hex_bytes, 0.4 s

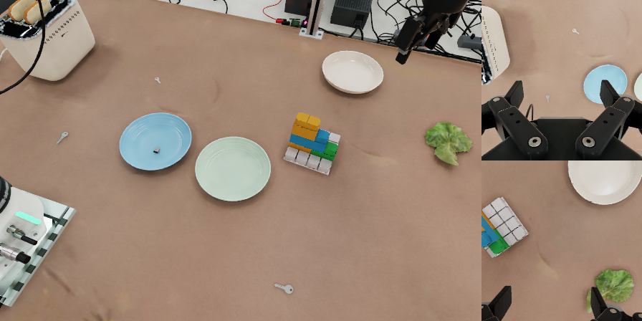R 380 436 560, 2 100 -1, 85 -1 52, 88. L -338 261 790, 1 100 0, 92 0 -39, 88. Camera 719, 0 84 55, 100 0 0

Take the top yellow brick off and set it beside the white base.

B49176ACE8158142FB00F800800800800800800000
